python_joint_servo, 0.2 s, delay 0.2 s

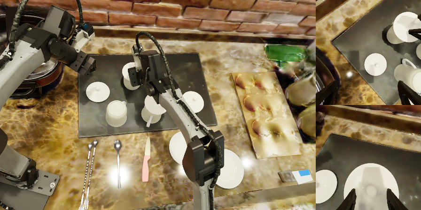R joints 39 132 114 -26 0 0, 481 86 133, 56 46 -69, 63 -78 0, 49. L joints -3 94 87 -56 11 11, 398 261 205, 45 -21 -87, -30 -95 8, 92. Camera 1 14 862, 45 -7 -89, 25 -95 20
right.servo_j([0.686, 2.299, 1.996, -0.454, 0.003, 0.007])
right.gripper.move(0.049)
left.servo_j([-0.047, 1.637, 1.527, -0.974, 0.191, 0.194])
left.gripper.move(0.092)

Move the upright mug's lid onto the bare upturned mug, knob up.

right.servo_j([0.686, 2.307, 2.011, -0.428, 0.002, 0.008])
left.servo_j([-0.038, 1.641, 1.551, -1.021, 0.221, 0.192])
left.gripper.move(0.093)
